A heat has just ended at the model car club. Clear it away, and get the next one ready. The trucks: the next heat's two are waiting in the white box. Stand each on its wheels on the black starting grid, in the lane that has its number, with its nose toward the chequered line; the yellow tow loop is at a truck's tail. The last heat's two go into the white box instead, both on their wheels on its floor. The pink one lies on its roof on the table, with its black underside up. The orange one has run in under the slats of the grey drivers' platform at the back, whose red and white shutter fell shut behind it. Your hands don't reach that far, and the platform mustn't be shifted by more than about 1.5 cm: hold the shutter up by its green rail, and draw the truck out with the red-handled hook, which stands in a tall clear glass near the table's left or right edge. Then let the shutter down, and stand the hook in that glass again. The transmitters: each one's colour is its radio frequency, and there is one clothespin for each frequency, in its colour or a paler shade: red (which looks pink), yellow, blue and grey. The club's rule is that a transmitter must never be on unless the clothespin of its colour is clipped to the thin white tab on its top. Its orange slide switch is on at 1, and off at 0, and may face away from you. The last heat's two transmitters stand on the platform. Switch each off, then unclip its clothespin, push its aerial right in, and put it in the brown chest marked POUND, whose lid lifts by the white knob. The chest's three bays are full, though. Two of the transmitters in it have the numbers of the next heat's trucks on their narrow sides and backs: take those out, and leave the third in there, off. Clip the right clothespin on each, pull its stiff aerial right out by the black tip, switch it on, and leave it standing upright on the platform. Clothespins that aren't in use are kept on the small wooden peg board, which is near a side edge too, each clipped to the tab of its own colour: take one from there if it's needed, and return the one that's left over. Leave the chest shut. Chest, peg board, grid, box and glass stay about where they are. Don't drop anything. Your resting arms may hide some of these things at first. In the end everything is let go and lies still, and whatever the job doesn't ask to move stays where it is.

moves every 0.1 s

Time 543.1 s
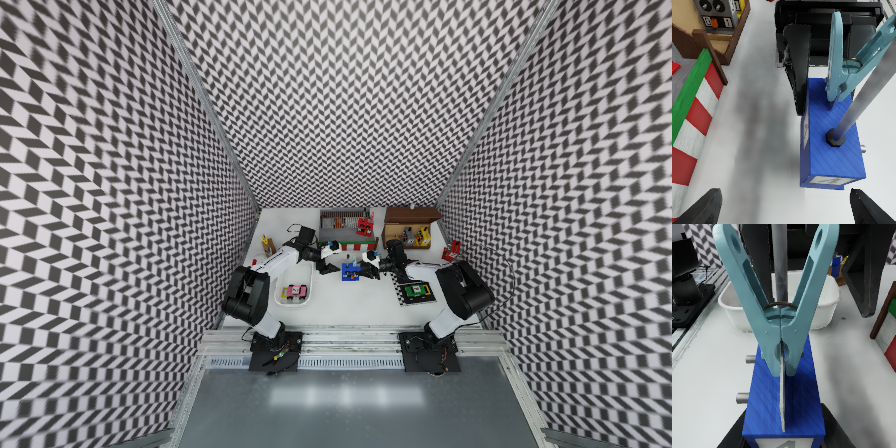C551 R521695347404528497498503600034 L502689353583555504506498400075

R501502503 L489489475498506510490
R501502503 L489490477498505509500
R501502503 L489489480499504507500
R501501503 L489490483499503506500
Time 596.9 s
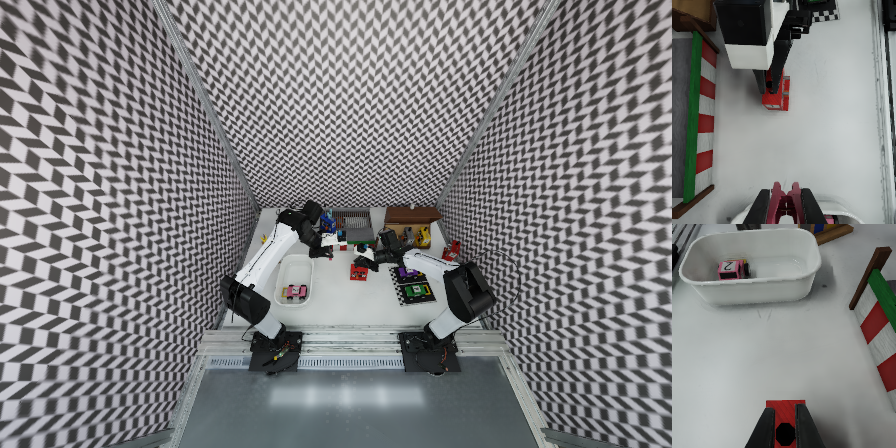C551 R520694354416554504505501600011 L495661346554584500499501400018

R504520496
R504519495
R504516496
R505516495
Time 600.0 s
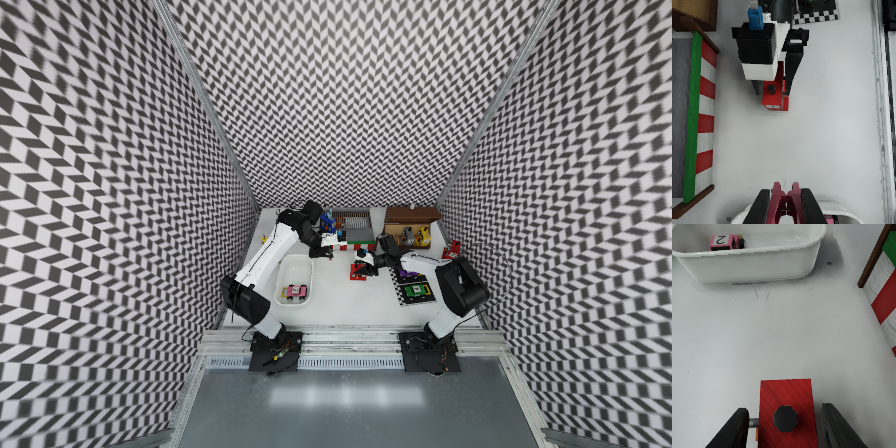C551 R521703353418556504506502600044 L495661346554584500499501400018

R495485501501499503500
R509483501502499503500
R524481501502499503500
R538480500502499503500
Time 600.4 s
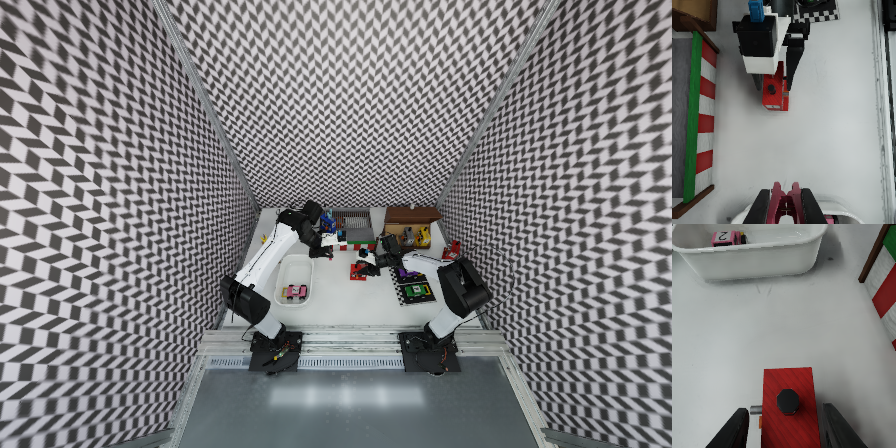C551 R525702353418557504506502600044 L495661346554584500499501400018

R531482499502499504500
R530485490501497505500
R530486483501495507500
R534487480500496507500
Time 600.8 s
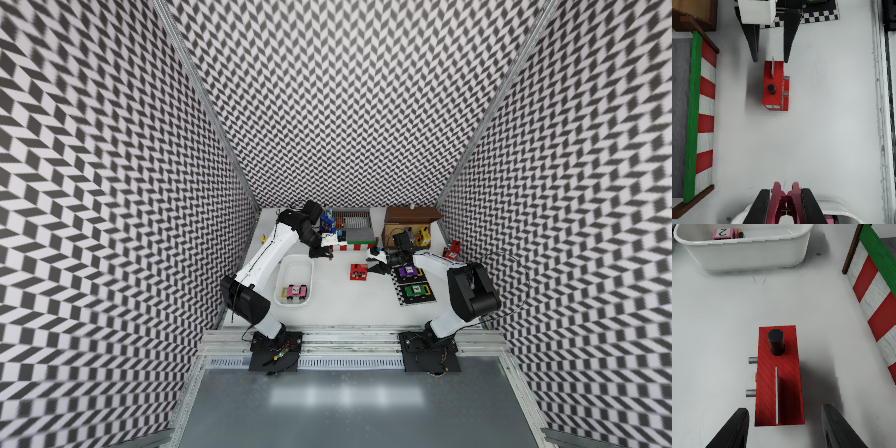C551 R537699354417556506507500600044 L495661346554584500499501400018

R530490477500497509500
R520494473500496511500
R509503478499495514509
R503509488500496515509
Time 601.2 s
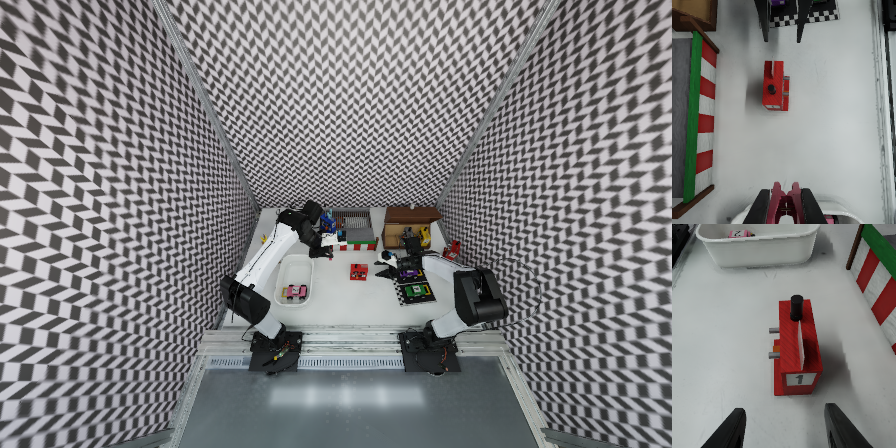C551 R544700349414550505506501600050 L495661346554584500499501400018

R498512499501497514517
R496513504501498512513
R495509507502498510507
R495505507502499509500
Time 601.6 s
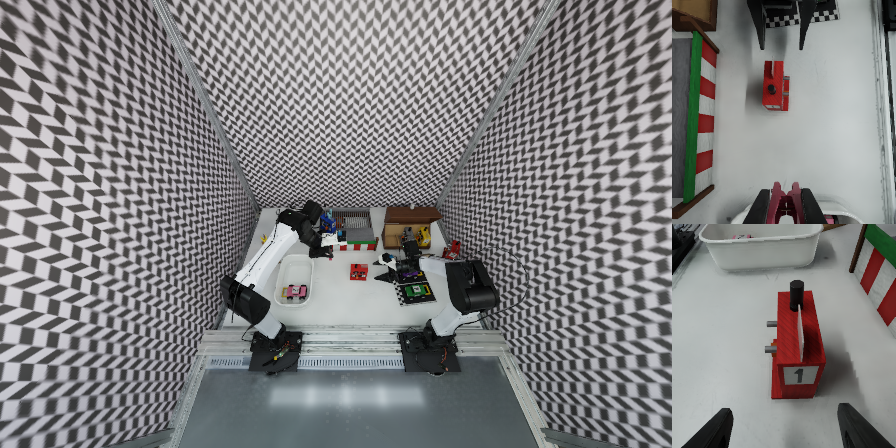C551 R543705350410544504504501600064 L495661346554584500499501400018

R496503505501499508500
R497503503500500508500
R497504502499500507500
R498505501498500507500
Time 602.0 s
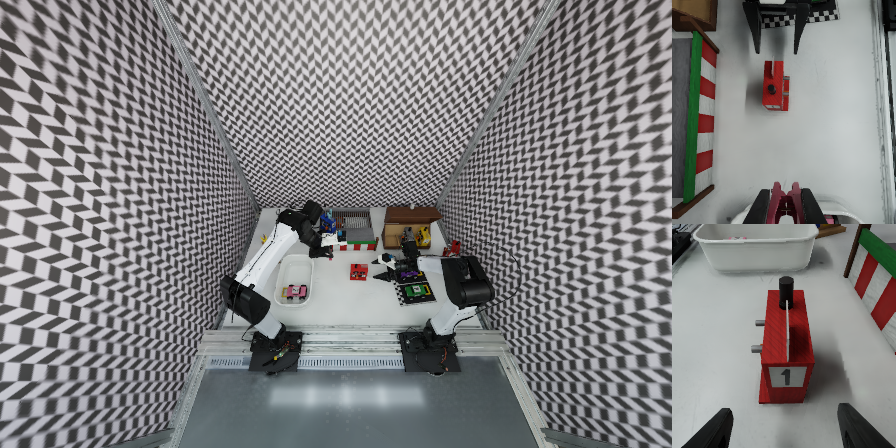C551 R542707352409541505504498600064 L495661346554584500499501400018

R498505501497500507500
R499502499497500506500
R499500498497500505500
R500498496497500505500
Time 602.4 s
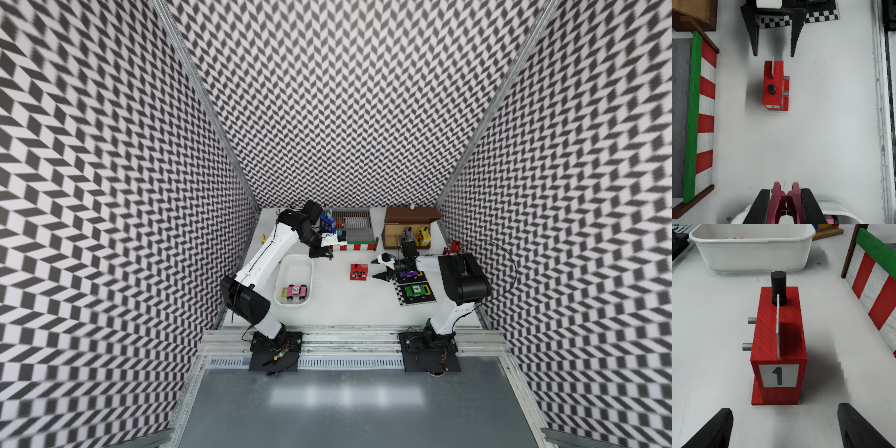C551 R542709353408539505505497600064 L495661346554584500499501400018

R500498496497500504500
R500499495496500504500
R500499495496500504500
R500499495496500503500
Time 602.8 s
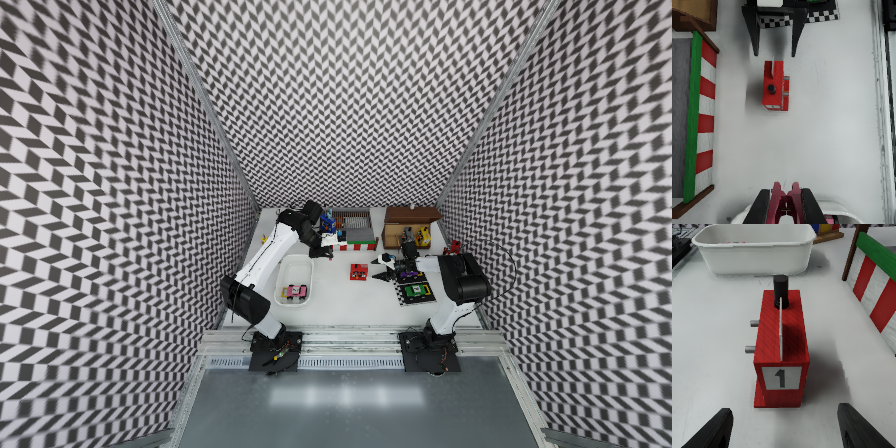C551 R542708353407537505504499600064 L495661346554584500499501400018

R500499497497500502500
hold
hold
hold
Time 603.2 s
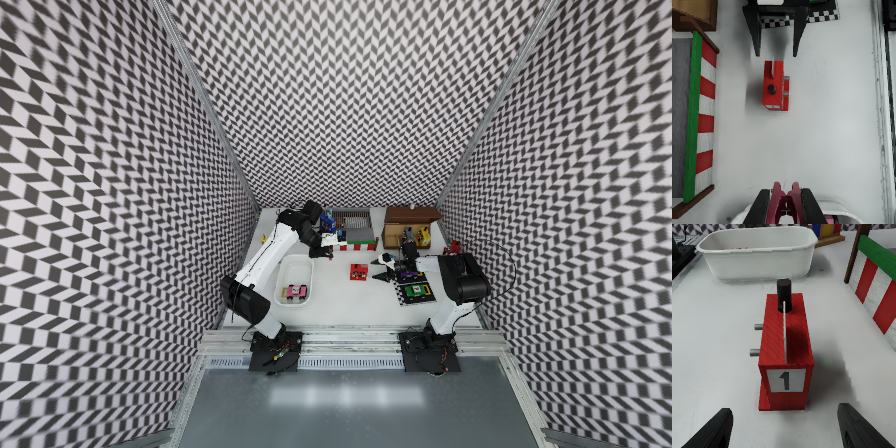C551 R541708352407535504504500600064 L495661346554584500499501400018

hold
R498503500
R495504500
R491506501
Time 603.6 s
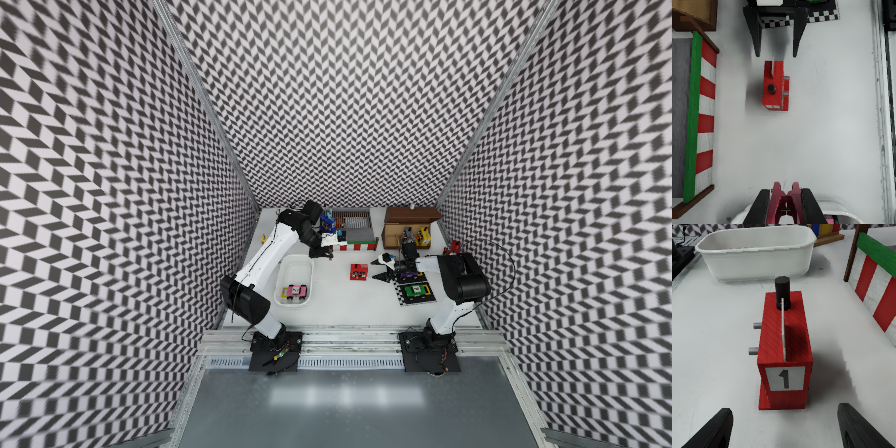C551 R541709352407535504505502600064 L495661346554584500499501400018

R488507502
R484507503
R484506504
R485505506503501499500
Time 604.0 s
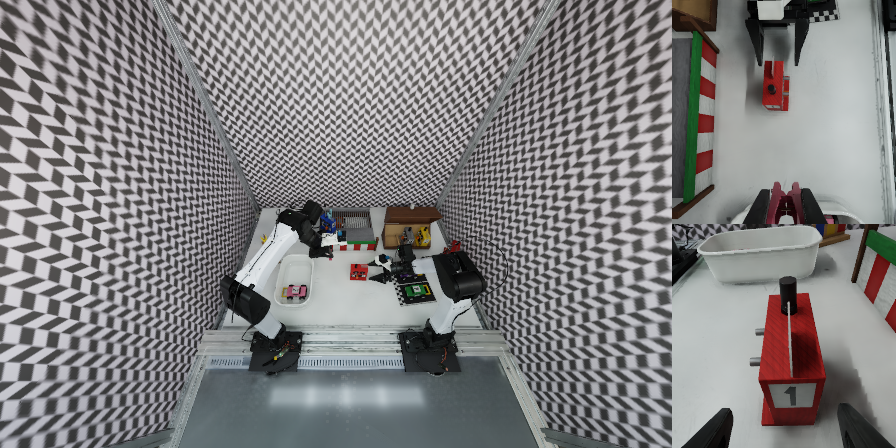C551 R537710351406534502503504600064 L495661346554584500499501400018

R486504507504501498500
R486503507504502498500
R485502507504502498500
R489502507503502498500
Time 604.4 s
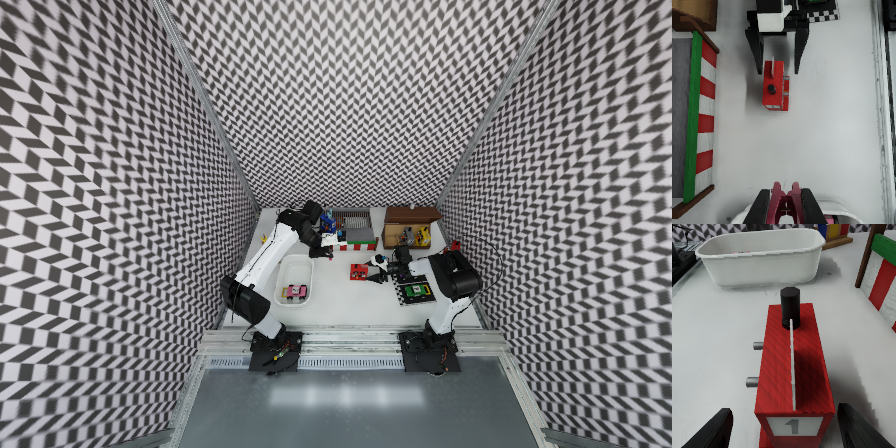C551 R533711351406533501503503600064 L495661346554584500499501400018

R494502507503502497500
R498502508503503497500
R498502507503502497500
R498501507504502497500
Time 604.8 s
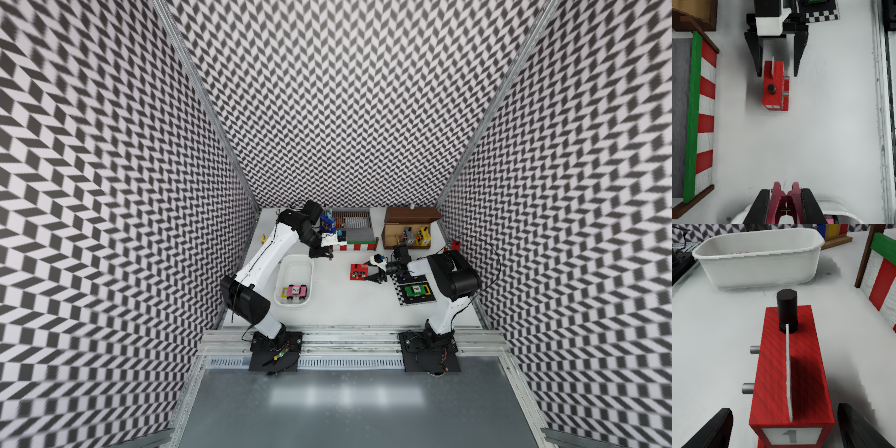C551 R532711352406533502503504600064 L495661346554584500499501400018

R498501506504502497500
R498500505503501498460
R498499504503501499460
R499499503502501500460
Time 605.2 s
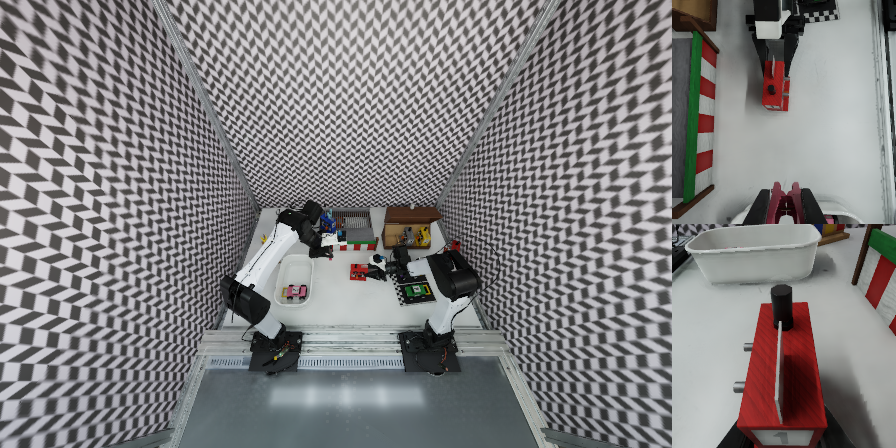C551 R532712353406535504505502600034 L495661346554584500499501400018

R499499503502500500467
R500499502501500500467
R500499501501500500467
R500483501
R500468501
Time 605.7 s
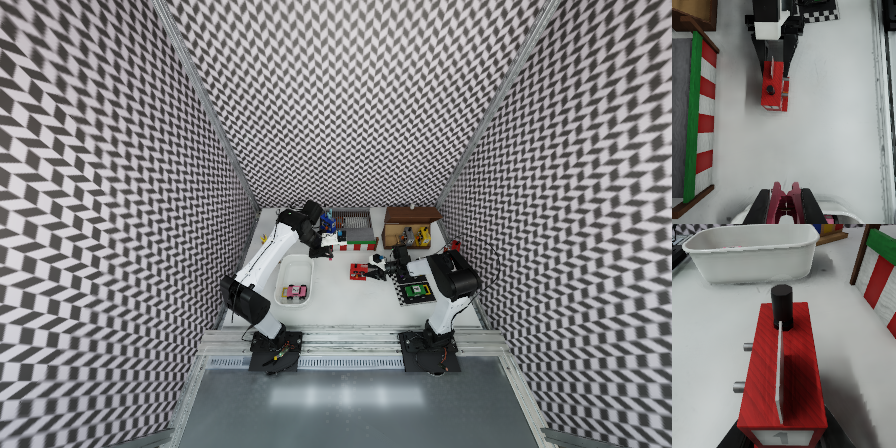C551 R532711353407536504506502600034 L495661346554584500499501400018

R502461500501502500490
R503456501502503502490
R509466500501508503490
R515477499499513502490
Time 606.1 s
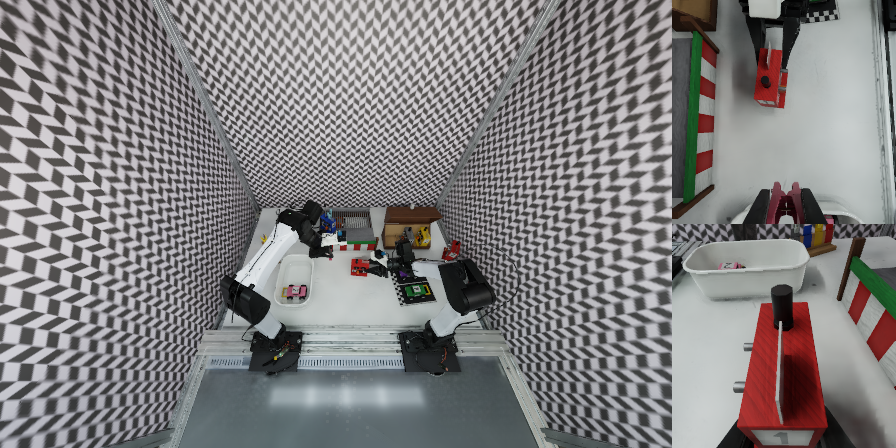C551 R533702353408537510511499599034 L495661346554584500499501400018

R522487497498519502490
R526489501500523503490
R527487506502525503490
R527485510504526503490
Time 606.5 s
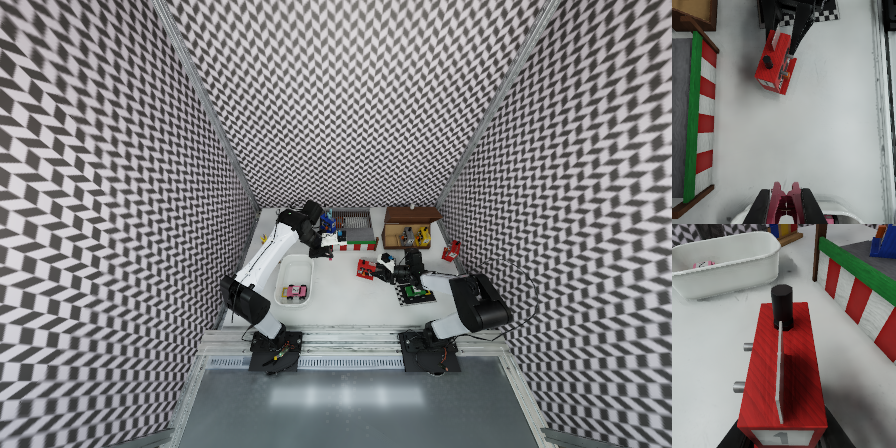C551 R541703350413539528533504594034 L495661346554584500499501400018

R526483512506527503490
R527483513506527503490
R527483514506528503490
R527483517506529503490
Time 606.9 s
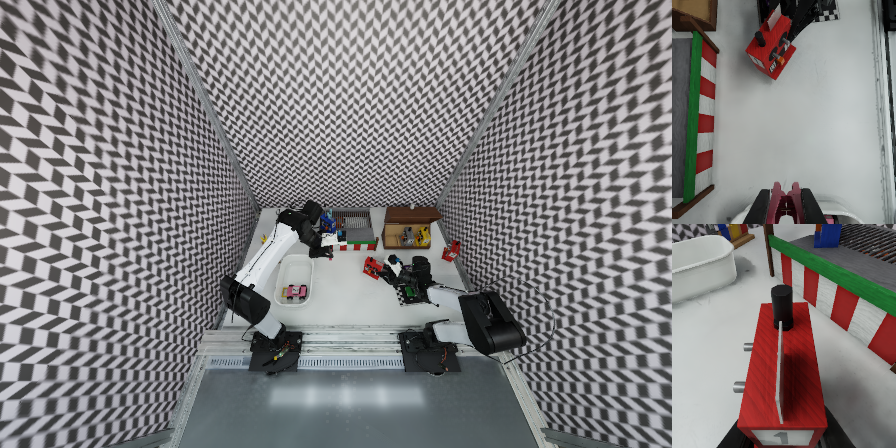C551 R549702351423540550556504583034 L495661346554584500499501400018

R527483519507529502490
R527483520507529502490
R526483521507529502490
R525482521507529502490
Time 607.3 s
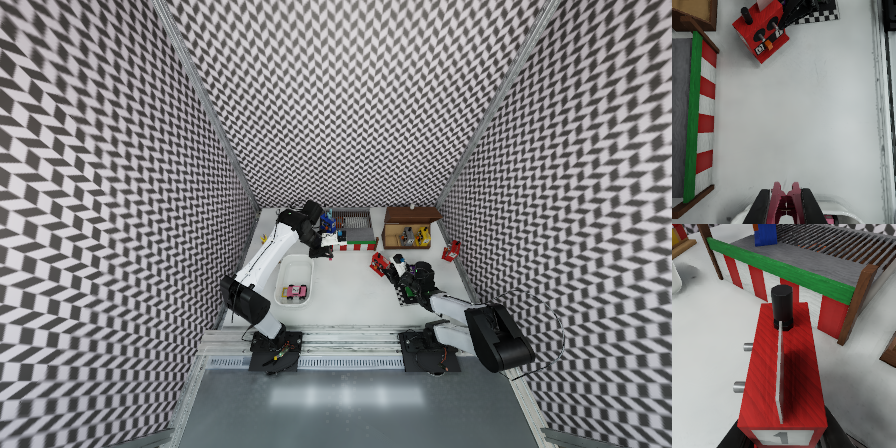C551 R556702354441541569577503564034 L495661346554584500499501400018

R525482523508529502490
R526481525508530502490
R526480526509531503490
R526480527509531503490
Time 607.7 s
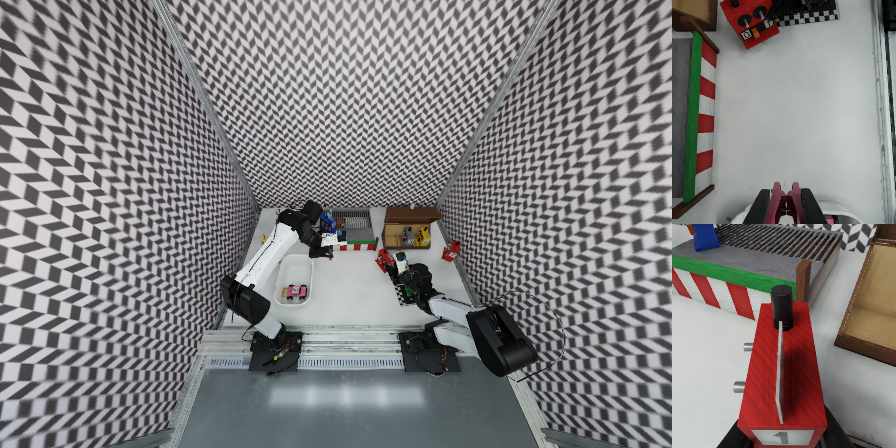C551 R562703358461543582590501543034 L495661346554584500499501400018

R525480527509530503490
R523479527509527503490
R520473527510524503490
R513468524512518504490
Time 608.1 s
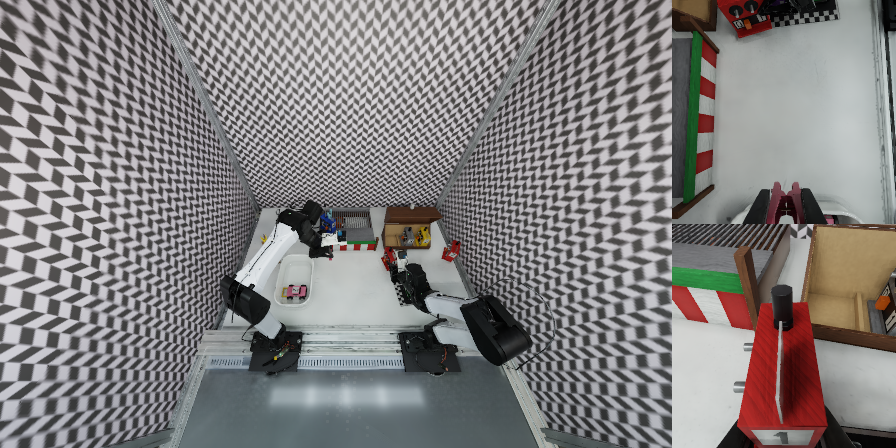C551 R568705362482545587598498521034 L495661346554584500499501400018

R510467522512515504490
R509472519511513504490
R509474519510513504490
R509475520510513503490
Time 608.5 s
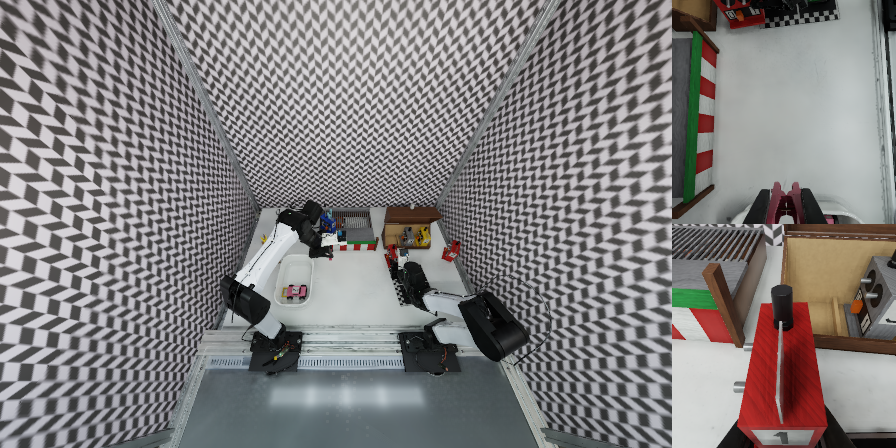C551 R571704364492544589599497511034 L495661346554584500499501400018

R508473520511514503490
R506473518511511504490
R504473515511508504490
R503473513511506504490
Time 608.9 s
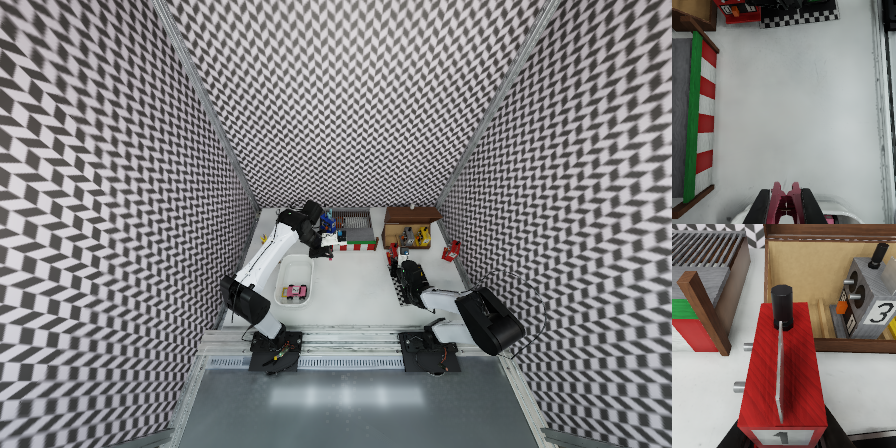C551 R572704366499544590600496503034 L495661346554584500499501400018

R501473513510504504490
R500474513510504504490
R499474512510503504490
R499477510509503504490
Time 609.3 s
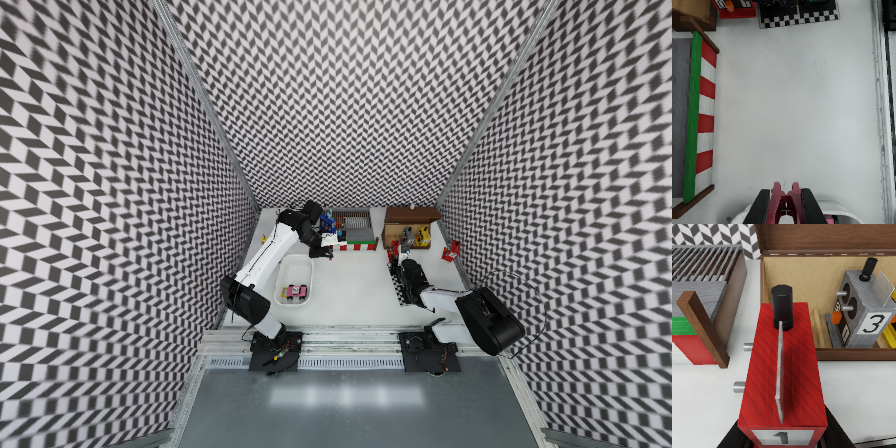C551 R573701368501540592600498500034 L495661346554584500499501400018

R499484507507501503490
R499490503504501502490
R500494502
R500498500
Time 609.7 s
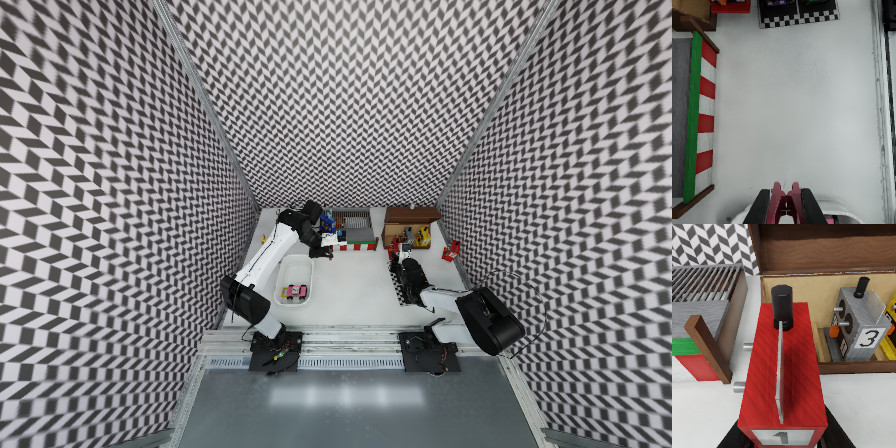C551 R572698369501536593600500499034 L495661346554584500499501400018

hold
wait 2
R503500507
R507500514500499500490
R512502526500498500490
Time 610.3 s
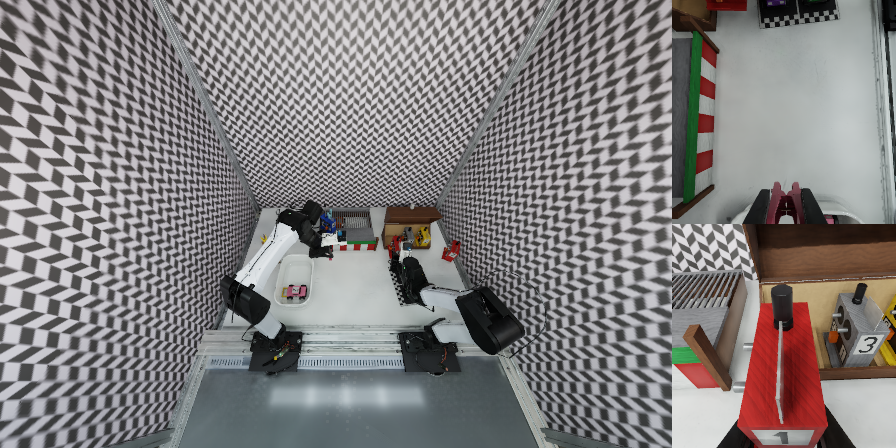C551 R574697372502534594600501498034 L495661346554584500499501400018

R516506534499497499490
R510510537499495498490
R502509537499493498490
R495508536500493499490
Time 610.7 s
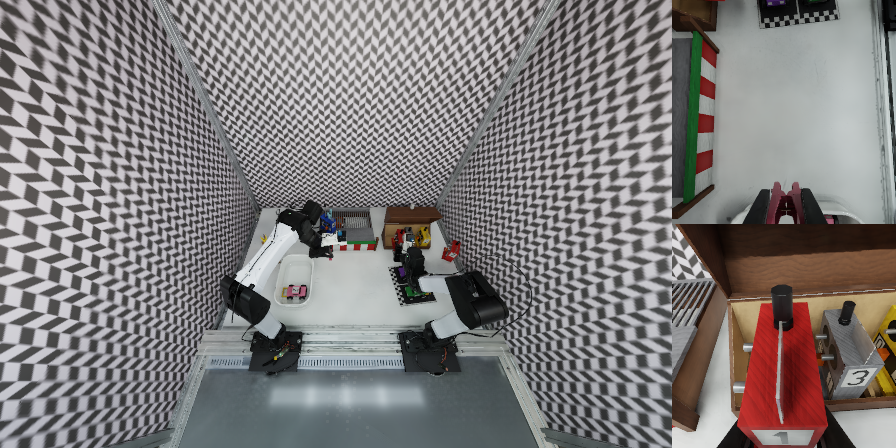C551 R579698384504535594600501496034 L495661346554584500499501400018

R493508535500494499490
R494509529499495499490
R497512522499496499490
R499513517498497499490
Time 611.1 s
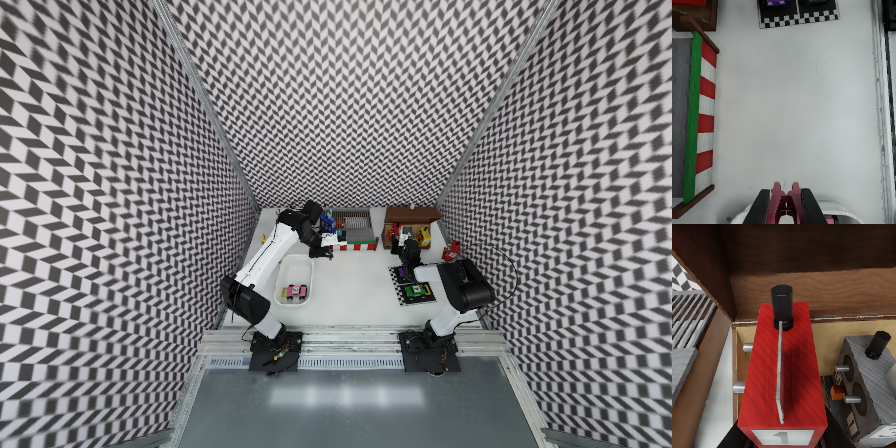C551 R577698393501533594600502499034 L495661346554584500499501400018

R499516515498497498490
R499514510498497498490
R500511505498497498490
R500509501498498499490
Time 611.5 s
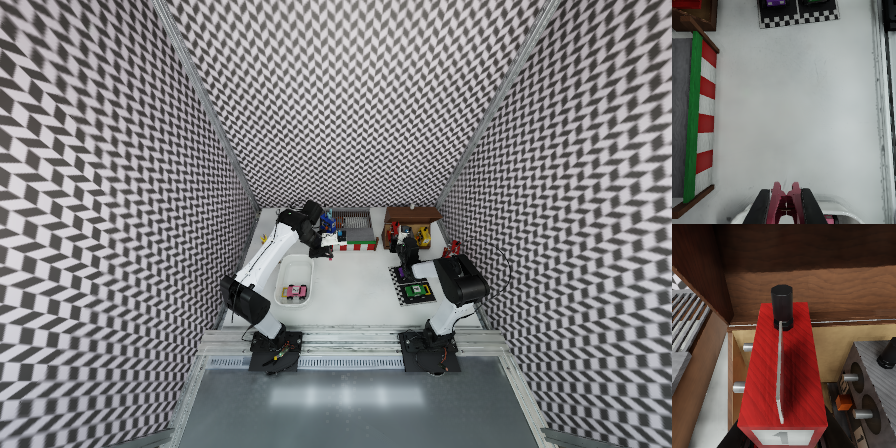C551 R577700396500534594600501499034 L495661346554584500499501400018

R501508501498498499490
R500511500498498499490
R500514500498498499490
R500517500
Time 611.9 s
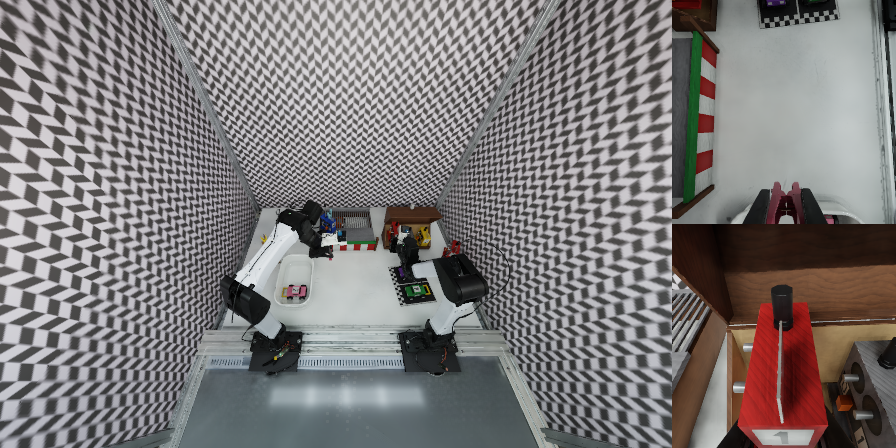C551 R577701397500533594600501499034 L495661346554584500499501400018

R500518499
R500518498
R501517498
R501517497
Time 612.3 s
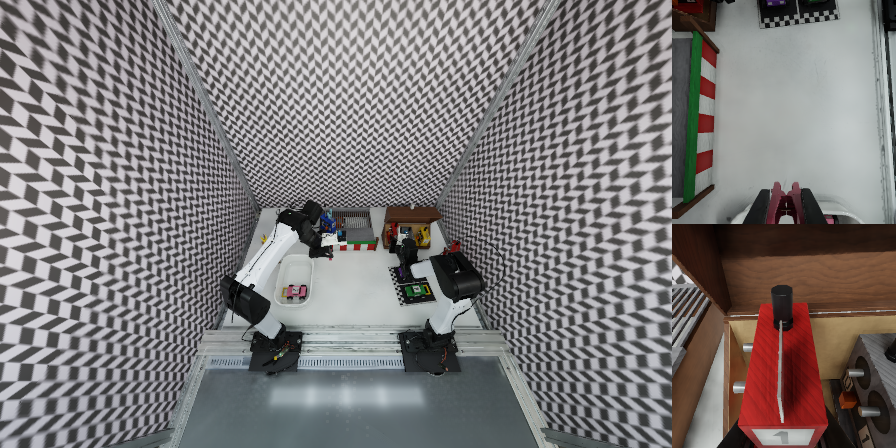C551 R577703397500533594600501500034 L495661346554584500499501400018

R501519496
R501521495498498499490
R501523495497498499490
R501524494496498499490
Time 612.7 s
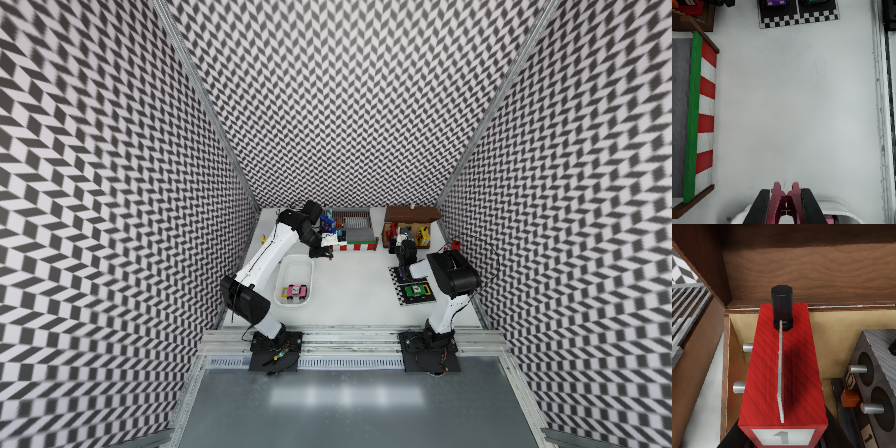C551 R577705398500532595600502500034 L495661346554584500499501400018

R501525493496498498490
R502520493497499499490
R502516493497499499490
R502514492497499499490
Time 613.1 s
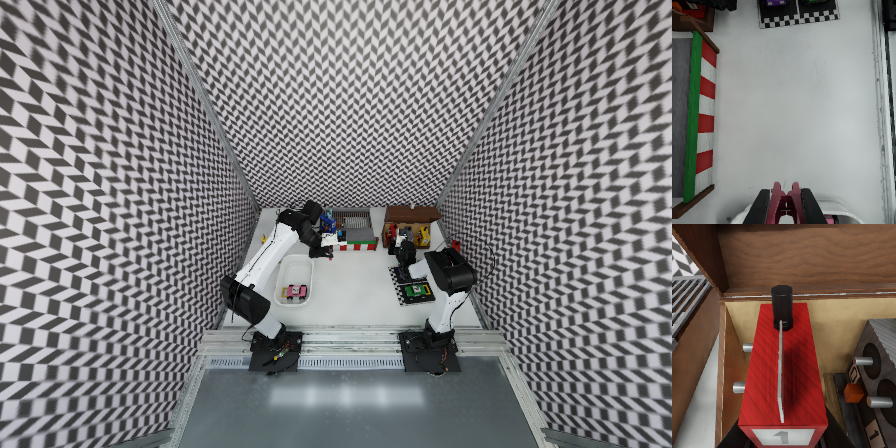C551 R577707398500532595600501500034 L495661346554584500499501400018

R502514492497499499490
R502514492497499499490
R502514493496499499490
R501513493496499499490
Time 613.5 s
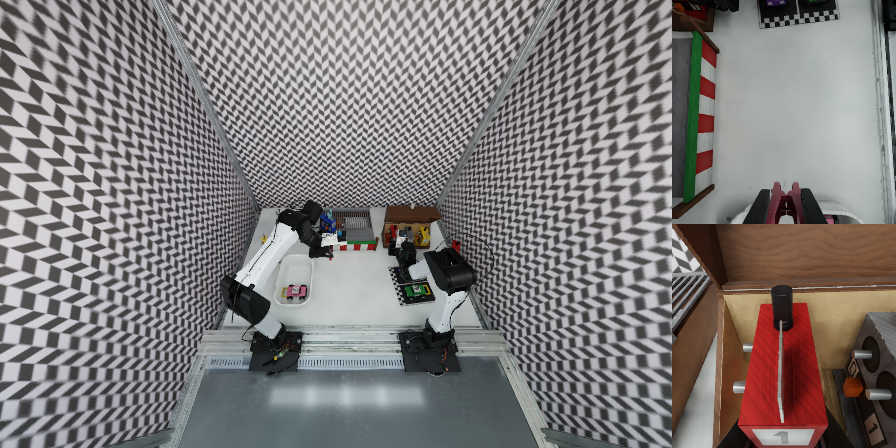C551 R577709397499533594600501500034 L495661346554584500499501400018

R501510496497499499490
R500507497
R500504499
R500503498
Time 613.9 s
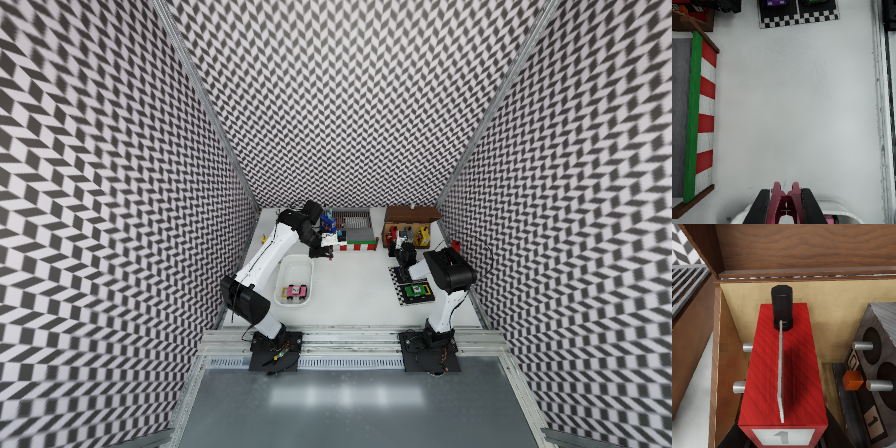C551 R577710396499534594600501501034 L495661346554584500499501400018

R500503498
R500503498
R500503498
R500503499
R500503499
R500503499
R500503499
R500503499
R500502499
R500502499499500500519
R500502499499500499519
R500502499499500500518
hold
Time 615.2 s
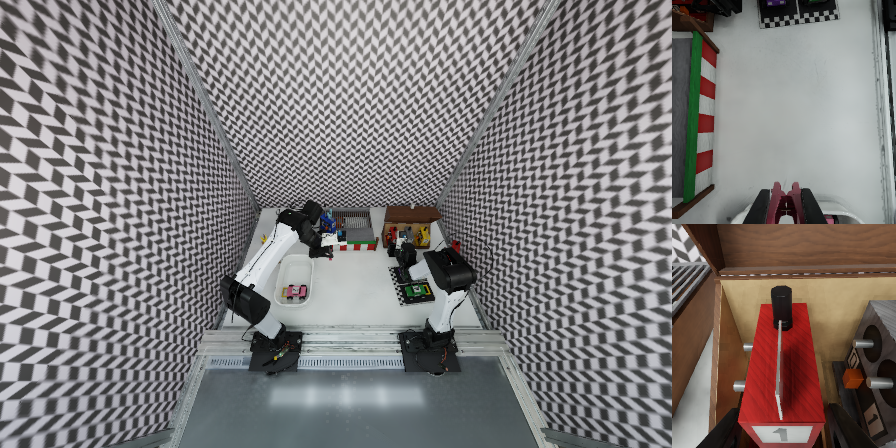C551 R577710396499534594600500501052 L495661346554584500499501400018

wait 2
R500494486
R500488473
R501484470
R500469473
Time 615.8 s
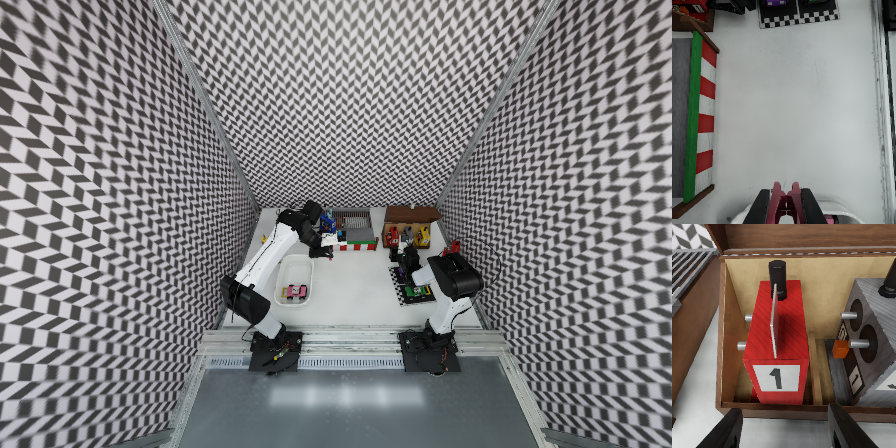C551 R578709388498537593600500502052 L495661346554584500499501400018

R499463474503501502500
R502452476500503503500
R503441481499505505500
R505436486497506507500
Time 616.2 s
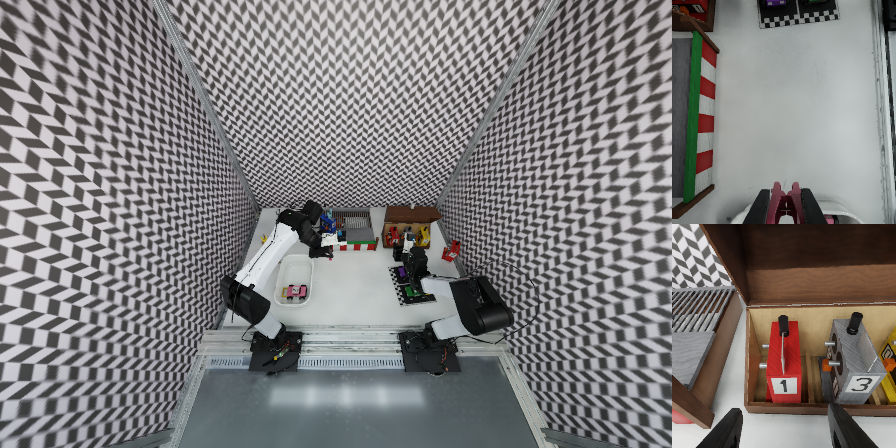C551 R578691381498531595600504501052 L495661346554584500499501400018

R505436488494507508500
R506439488491507508500
R507443485489507507500
R507445483489507508500
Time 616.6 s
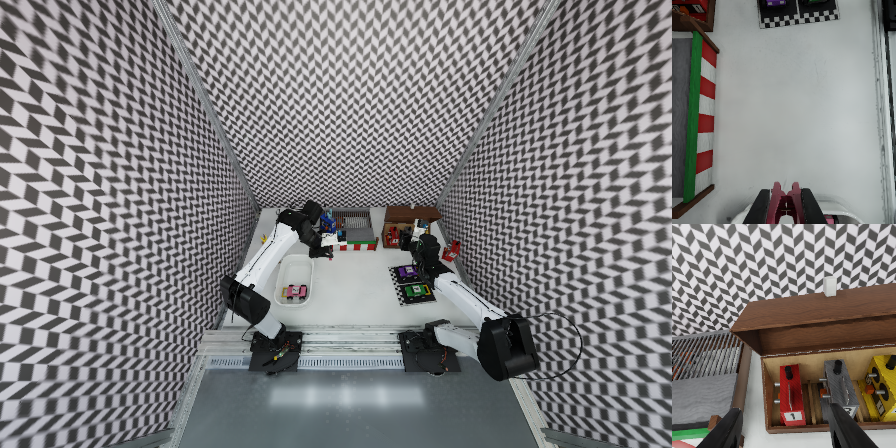C551 R579666380499531595599512497052 L495661346554584500499501400018

R508445482489508508500
R510452487489510512500
R512458492489512516500
R513476499489514520500
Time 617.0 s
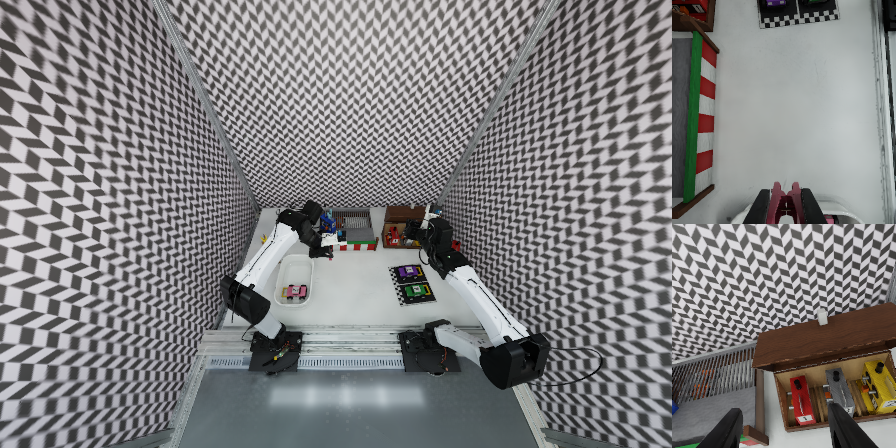C551 R580647378502536593596524489052 L495661346554584500499501400018

R514491505488516522500
R515503509488517524500
R515504510489517524500
R514499511492517525500
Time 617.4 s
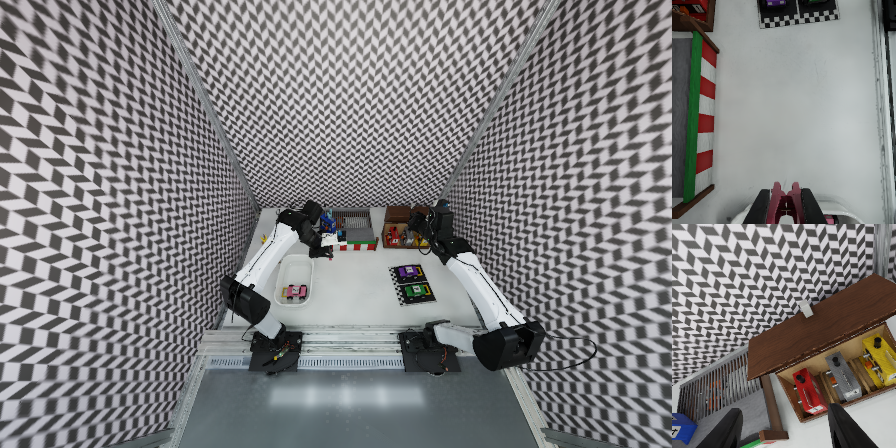C551 R585648382507548587586541471052 L495661346554584500499501400018

R512495513494516526500
R510494513495516526500
R510495514495516526500
R509495514495516526500
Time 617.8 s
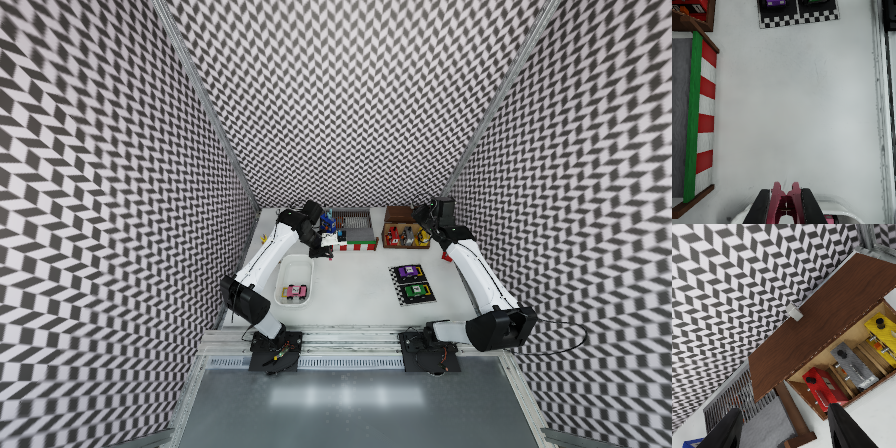C551 R588648388508555583569557455052 L495661346554584500499501400018

R509495514495516526500
R509496514495516526500
R509498515494516525500
R508500518494516525506
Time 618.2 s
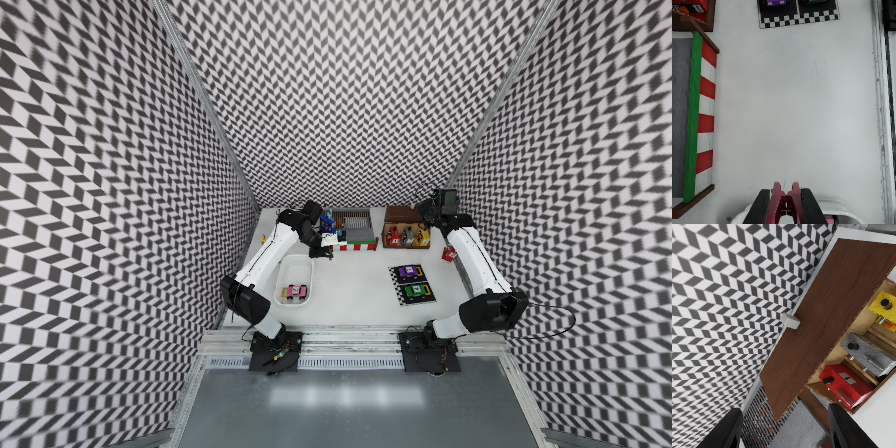C551 R592648394507562578545568442053 L495661346554584500499501400018

R508503522494516525506
R507507526494515525513
R506509527494514523510
R504507523495511519506
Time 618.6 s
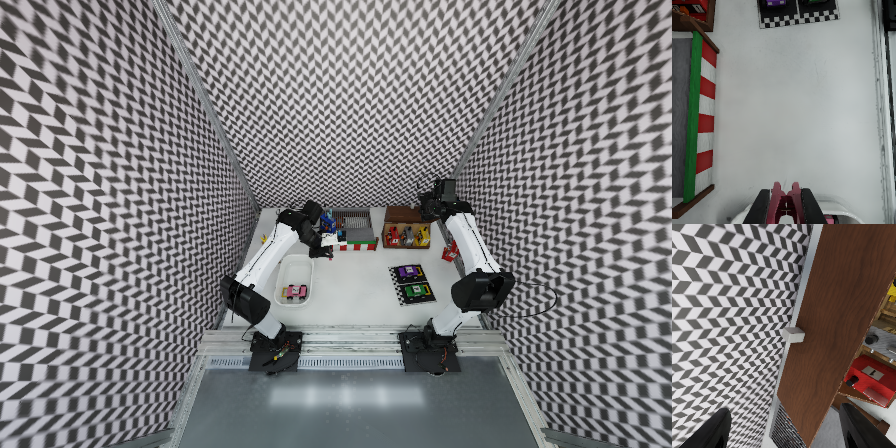C551 R594651403504567574521572433066 L495661346554584500499501400018

R502506519497509515514
R501503515498507511514
R501501513499506509508
R502500512499505507500
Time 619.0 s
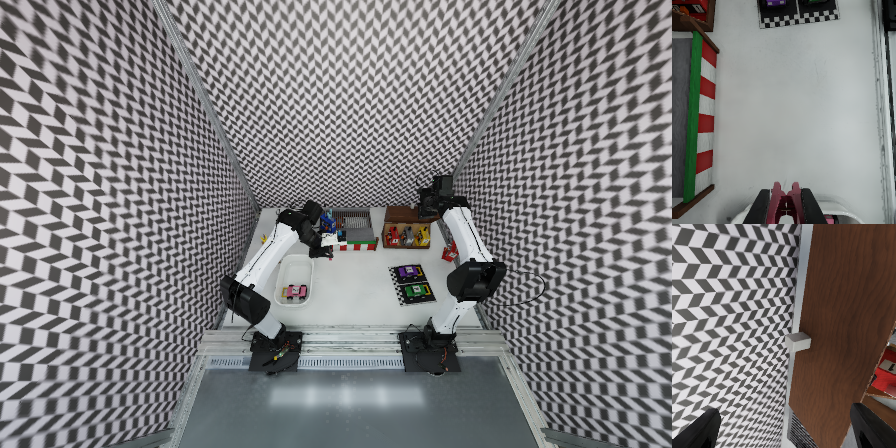C551 R594654409501570572509571431080 L495661346554584500499501400018

R502500510499504505500
R502499509499504504500
R502499508499503504500
R503500508499503504500
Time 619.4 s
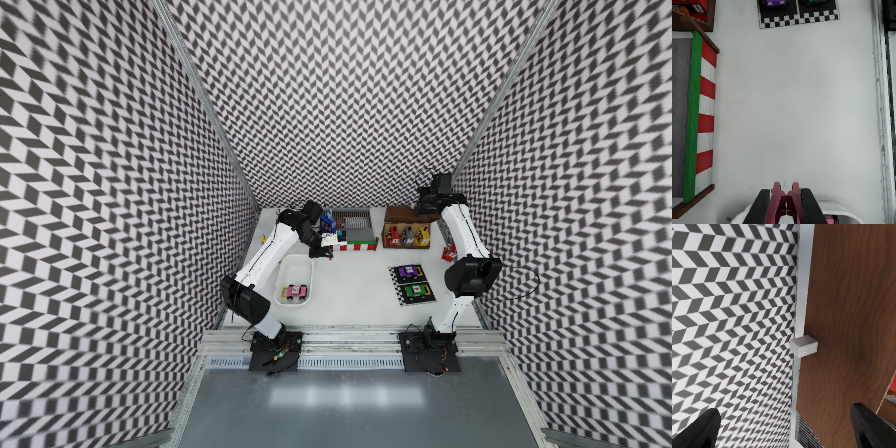C551 R595654412500570571504571430080 L495661346554584500499501400018

R503500508499503504500
R503500505499503503500
R502499503499502502500
R501497500
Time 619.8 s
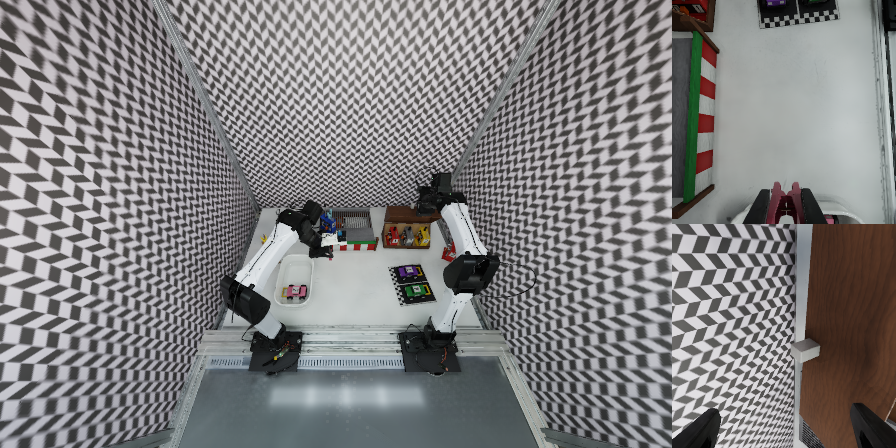C551 R595655413499571570501570429080 L495661346554584500499501400018

R502496500
R502496501
R502497501
R502498501
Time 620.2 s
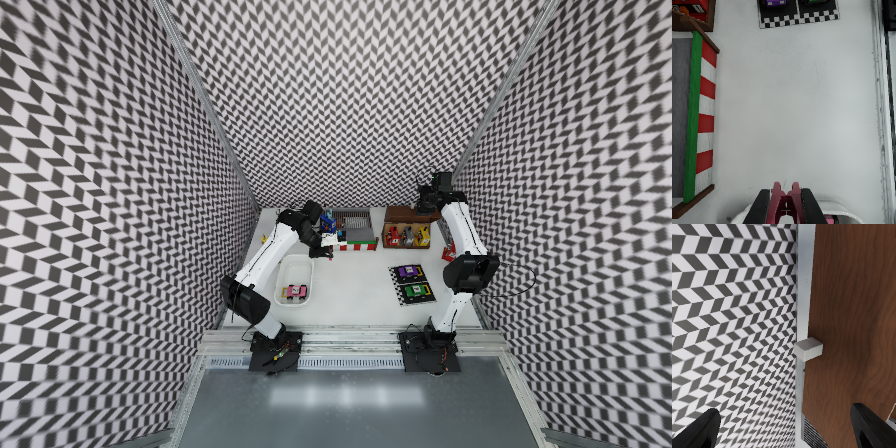C551 R595654413499571570500570429080 L495661346554584500499501400018

hold
hold
hold
hold
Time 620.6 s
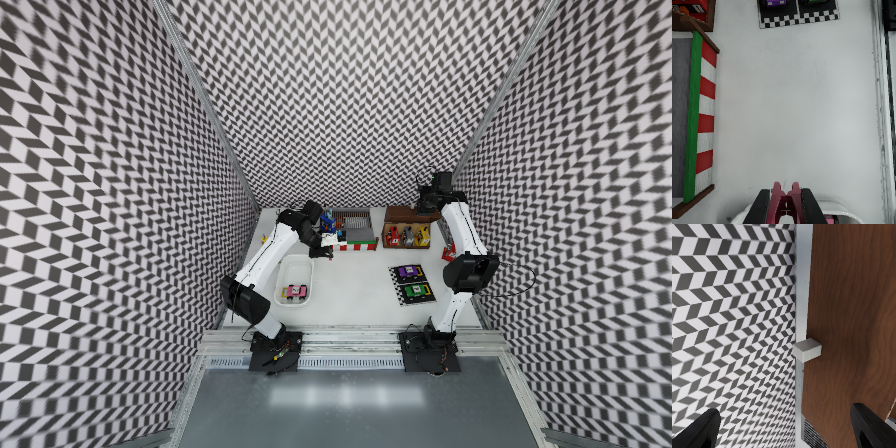C551 R595655413499571570500570429080 L495661346554584500499501400018

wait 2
R500502502501501499500
R500506505
R501511508501503499500
R501517511501503499500
R501521509500503499500
